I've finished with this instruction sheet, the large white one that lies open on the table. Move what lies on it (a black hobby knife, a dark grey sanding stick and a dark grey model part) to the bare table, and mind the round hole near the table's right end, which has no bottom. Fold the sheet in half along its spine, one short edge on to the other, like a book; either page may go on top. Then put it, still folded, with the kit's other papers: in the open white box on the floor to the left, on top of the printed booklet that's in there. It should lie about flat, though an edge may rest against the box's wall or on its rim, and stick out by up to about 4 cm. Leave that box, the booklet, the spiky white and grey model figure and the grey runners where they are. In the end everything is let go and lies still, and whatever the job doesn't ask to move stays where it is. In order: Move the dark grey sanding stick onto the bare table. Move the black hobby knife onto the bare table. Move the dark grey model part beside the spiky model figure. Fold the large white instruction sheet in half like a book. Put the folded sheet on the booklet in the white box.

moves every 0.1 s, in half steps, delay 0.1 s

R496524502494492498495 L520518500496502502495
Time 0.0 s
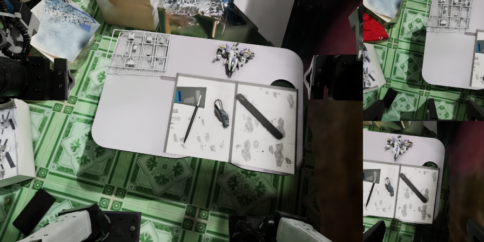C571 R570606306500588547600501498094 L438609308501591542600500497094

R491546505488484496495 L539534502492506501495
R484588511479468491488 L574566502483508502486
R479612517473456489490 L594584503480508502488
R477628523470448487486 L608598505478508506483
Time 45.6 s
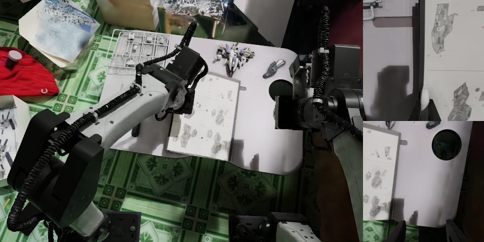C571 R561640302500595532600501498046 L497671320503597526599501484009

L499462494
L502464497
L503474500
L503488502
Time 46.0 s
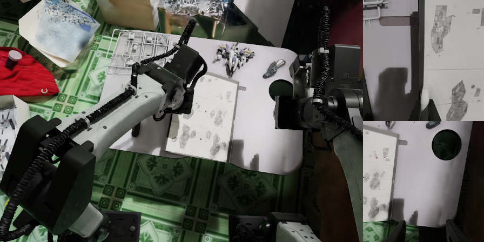C571 R561640302500595532600501498046 L497667319504596526599500484009

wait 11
L501504498
L500504497
hold
hold
hold
L503478490497500498492
L505452481
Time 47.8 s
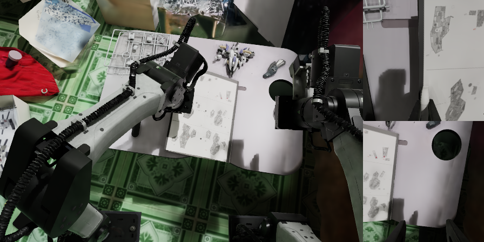C571 R561640302500595532600501498046 L497666319505596527599500484009

L510404467495502494493
L513362451492502491493
L496332444496502492493
L478326437499502494493
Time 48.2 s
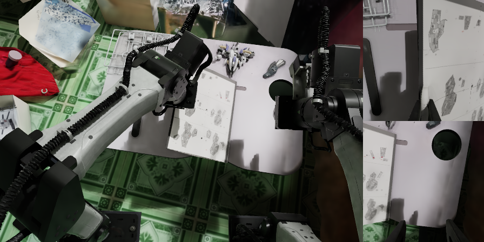C571 R561640302500595532600501498046 L500652318507596527599497484009

L445342434500500500493
L424358435500500503493
L382402446497496508493
L348440458495492509493
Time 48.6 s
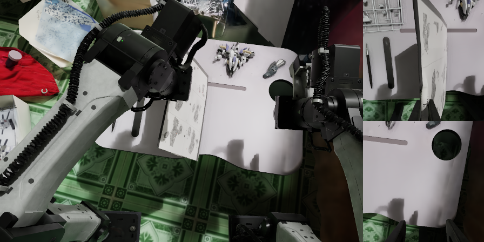C571 R561640302500595532600501498046 L495626312511594532599494484009

L325478468491492511492
L327498472491496511493
L336514473493502509493
L345518478494506508493
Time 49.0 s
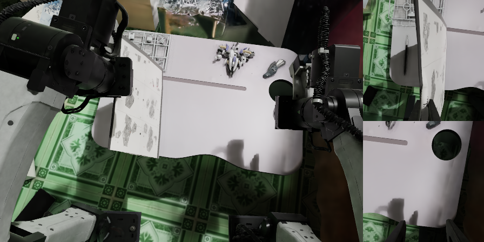C571 R561640302500595532600501498046 L466619310502594533600498498009

L351514480495508506493
L353510484498510506493
L356512486499510504493
L356514489499510504493
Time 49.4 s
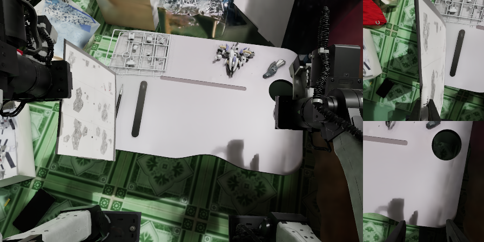C571 R561640302500595532600501498046 L437621308495595531600503507009

L358526496499510504493
L359538509499512504493
L357550518504510505493
L358556523507508508493
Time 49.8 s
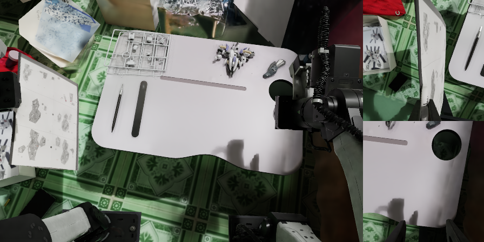C571 R561640302500595532600501498046 L412626304492596525599505513009

L361572526508506509493
L363588525507504511493
L370608523505502509492
L372618522505500509493
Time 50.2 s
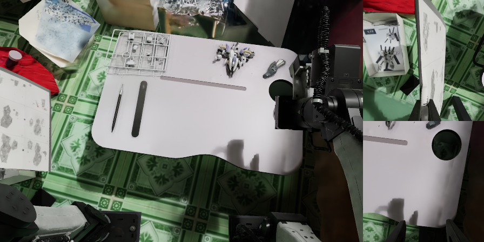C571 R561640302500595532600501498046 L389636304488596524598508518009

L370620520507500511493
L366620519506498512493
L365620517506496515493
L366620515505496514493
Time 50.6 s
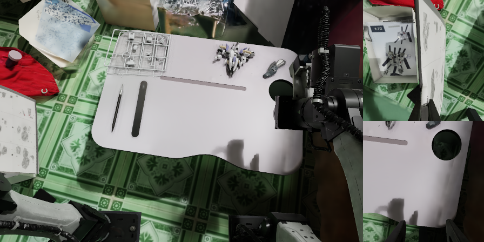C571 R561640302500595532600501498046 L370655305484596523597510523009

L363614513503494515493
L359608509504494518493
L359592505505496519493
L364582498507498521493
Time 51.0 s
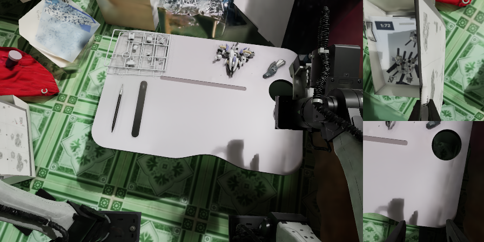C571 R561640302500595532600501498046 L352675305481596520595512528009

L372576489506502518493
L377578482506504518493
L388576481506506515493
L400572483507508513493
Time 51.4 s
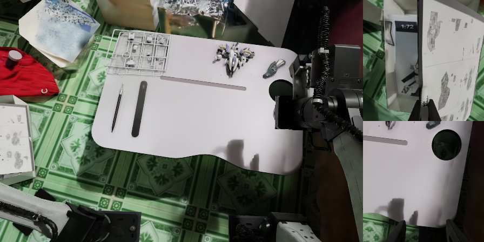C571 R561640302500595532600501498046 L333688302475594521593518532009

L411566487510508513493
L419562490512508514493
L426560491513508513493
L426562491513508513493
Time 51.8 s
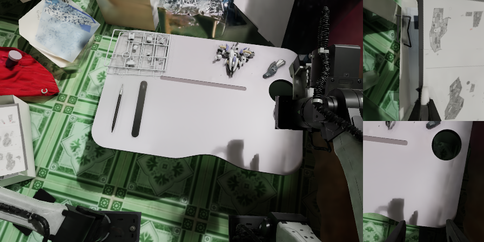C571 R561640302500595532600501498046 L320698298470593522592522533009

L438552495511508511493
L450544496510508510493
L470530502509508507493
L481518508508508506493
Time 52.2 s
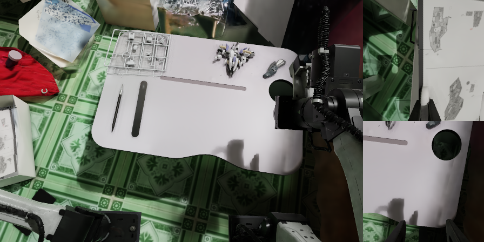C571 R561640302500595532600501498046 L312704295467591525591524533009

L489514507508508503493
L491514508508508503493
L492516507506506502493
L494518505506506502493
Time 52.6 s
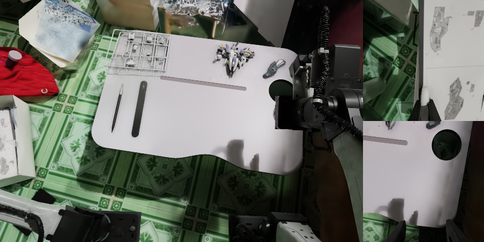C571 R561640302500595532600501498047 L311704296466590527591525532009

L495516504504504501493
L498512503
L499504502
hold
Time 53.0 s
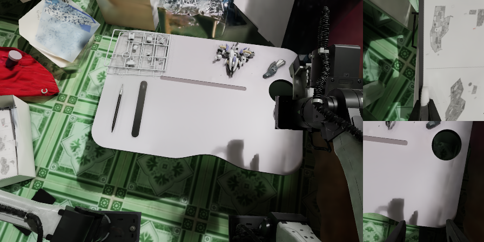C571 R561640302500595532600501498047 L310707296466589529592525531009

hold
hold
hold
L498514499502500501493
L494528498
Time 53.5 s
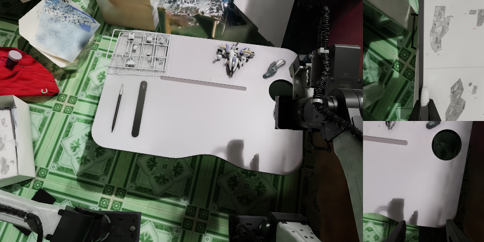C571 R561640302500595532600501498047 L310707297466589530592525531009

L492544497504500501493
L492554494504500501493
L494548495504500501493
L492538497505500504493
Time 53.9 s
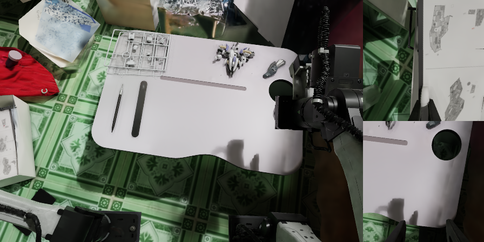C571 R561640302500595532600501498047 L309713296466588532592524531009

L494524498
L497520498
L497516498498498503516
L498516496496498502516
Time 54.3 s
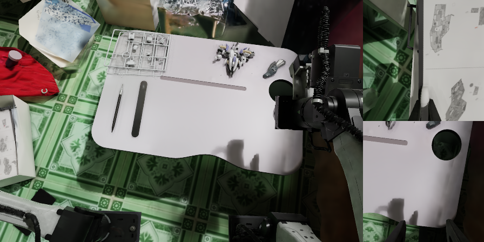C571 R561640302500595532600501498047 L308714297465587535592524532009

L501516496496498502514
L504512495
L502508494
L504508495
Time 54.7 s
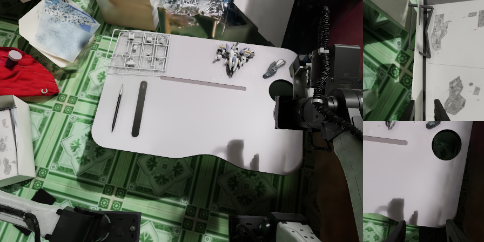C571 R561640302500595532600501498047 L307715297464587535591525532023

L516488489
L525468481
L543424470
L555378462
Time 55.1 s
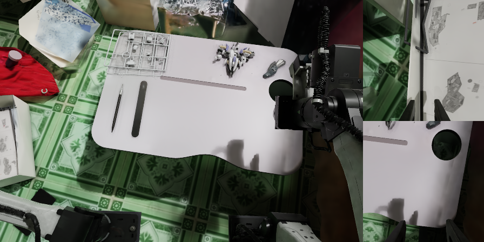C571 R561640302500595532600501498047 L311718295466588533592524532023

L546322467502500507500
L534290476506500515500
L539306482505500514500
L556346480504500505500
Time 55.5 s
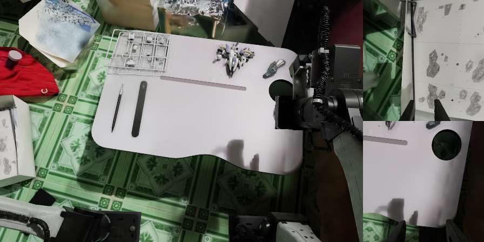C571 R561640302500595532600501498047 L320699290465588532592525532023

L562388480
L563414481
L552428485
L543432488
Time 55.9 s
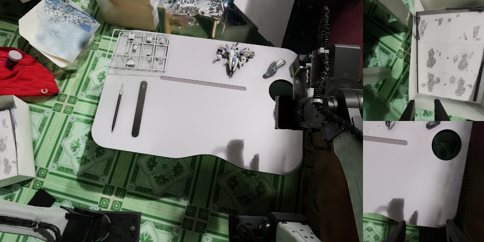C571 R561640302500595532600501498047 L326684288463587533591526532023

L531444493
L524456496
L521464496
L518466496
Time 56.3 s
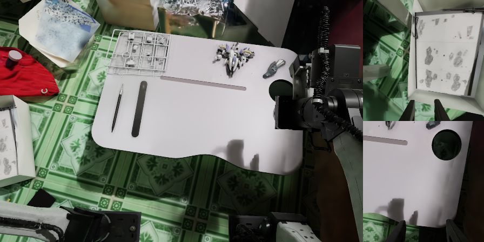C571 R561640302500595532600501498047 L328681287464587533591526532023

L518464496
L517464498
L514464498
L507474501
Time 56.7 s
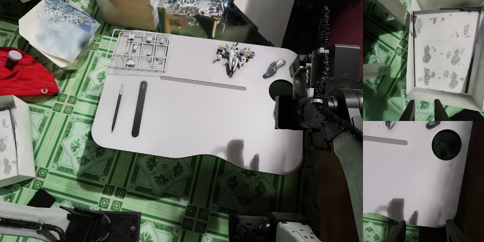C571 R561640302500595532600501498047 L330679287465588532591525532023

L504488501
L504502501
L504506501
L502506501
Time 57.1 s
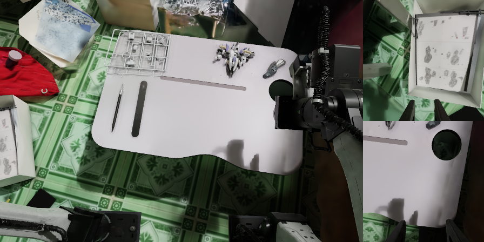C571 R561640302500595532600501498047 L331676286464587533591526532023

L500504503
L499504502
L499502502
hold
